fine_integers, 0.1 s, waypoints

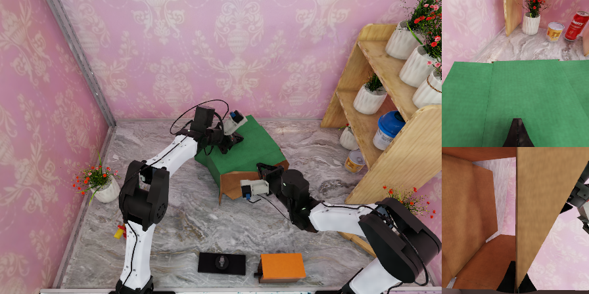R 388 -63 153, 87 44 -24, 21 11 97, 2. L 500 -1 165, 34 -81 -47, -92 -40 2, 0. Camera -117 69 891, 62 0 -78, 0 -100 0
38770,-6295,15305,10800,17590,13800,250,49987,-68,16539,19221,-12482,11302,0

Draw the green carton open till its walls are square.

38760,-6283,15305,10796,17599,13805,15,49585,772,12607,20030,-12245,10350,0
